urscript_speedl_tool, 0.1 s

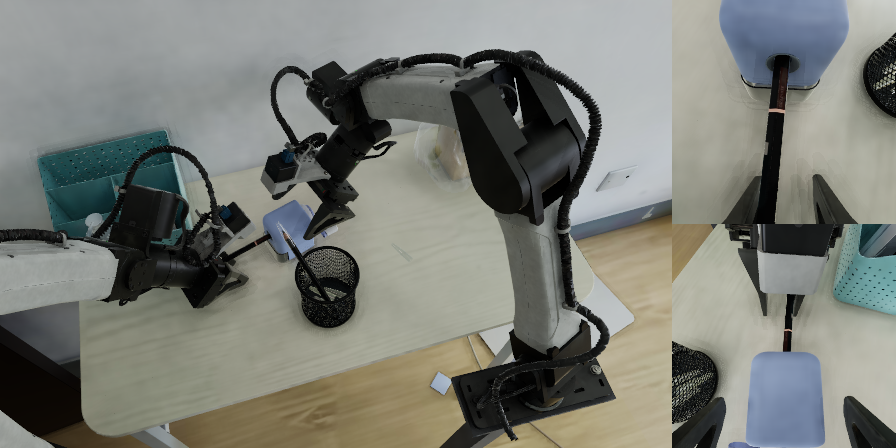R -63 657 438, -60 69 -40, -57 -2 82, 85. L -156 715 367, 56 76 33, 59 -8 -81, 35. Camera 740, 0 84 54, 100 0 0

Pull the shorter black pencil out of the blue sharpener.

speedl(in_tool([0.001, -0.003, 0.001, 0.00, 0.00, 0.00]), a=5) # right
rq_move(24) # right
speedl(in_tool([0.000, 0.000, 0.000, -0.02, -0.01, -0.01]), a=5) # left
rq_move(163) # left
